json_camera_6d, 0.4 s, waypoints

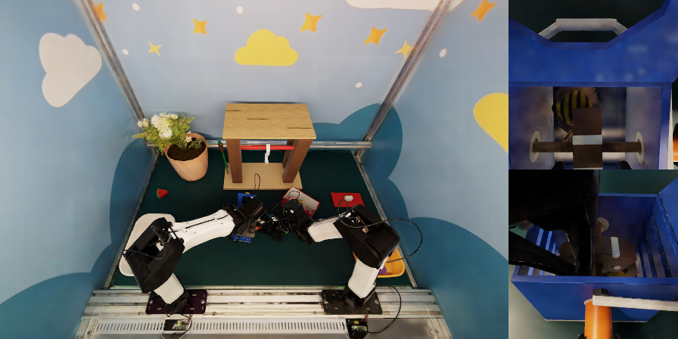R 23 250 875, -87 22 44, 13 -76 63, 15. L -44 241 857, 3 33 94, 99 13 -8, 32. Camera 884, 2 -64 -77
{"right": {"position": [0.023, 0.250, 0.875], "rotation": [-0.476, -0.608, -0.635, 0.132, -0.764, 0.632], "gripper": 0.015}, "left": {"position": [-0.044, 0.241, 0.857], "rotation": [0.147, -0.935, 0.322, 0.989, 0.130, -0.075], "gripper": 0.032}}

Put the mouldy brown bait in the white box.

{"right": {"position": [0.023, 0.250, 0.875], "rotation": [-0.476, -0.608, -0.635, 0.132, -0.764, 0.632], "gripper": 0.000}, "left": {"position": [-0.043, 0.245, 0.861], "rotation": [0.151, -0.929, 0.337, 0.988, 0.131, -0.081], "gripper": 0.032}}
